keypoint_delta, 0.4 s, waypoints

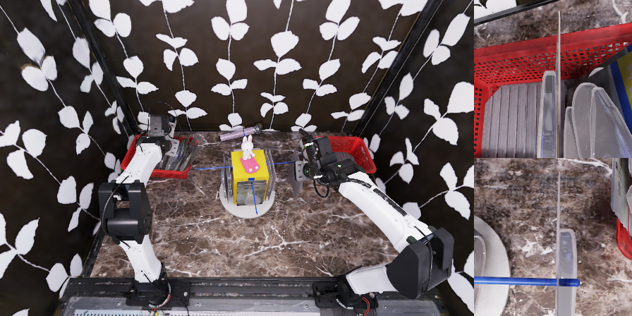R 240 666 494, -7 76 64, 99 0 11, 2. L -283 701 636, -18 73 66, 95 31 -9, 3. Camera 874, 1 78 63, 100 -1 0

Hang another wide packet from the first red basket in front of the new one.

R479501500507498502498498501 L496477498502499501511503501
